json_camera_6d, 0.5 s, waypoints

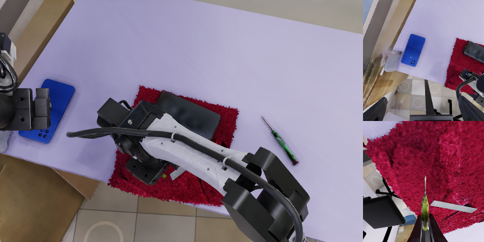R -54 107 904, 5 40 92, 61 -74 29, 8. L -279 -26 704, 0 -11 99, 100 -1 0, 92. Camera 946, 0 -36 -93
{"right": {"position": [-0.054, 0.107, 0.904], "rotation": [-0.794, -0.541, 0.277, 0.606, -0.741, 0.291], "gripper": 0.008}, "left": {"position": [-0.279, -0.026, 0.704], "rotation": [-0.009, -0.994, -0.108, 1.000, -0.010, 0.003], "gripper": 0.092}}

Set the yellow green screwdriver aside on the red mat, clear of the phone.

{"right": {"position": [0.153, 0.115, 0.894], "rotation": [-0.984, -0.159, 0.081, 0.178, -0.911, 0.373], "gripper": 0.002}, "left": {"position": [-0.279, -0.026, 0.703], "rotation": [-0.009, -0.994, -0.109, 1.000, -0.009, 0.003], "gripper": 0.092}}
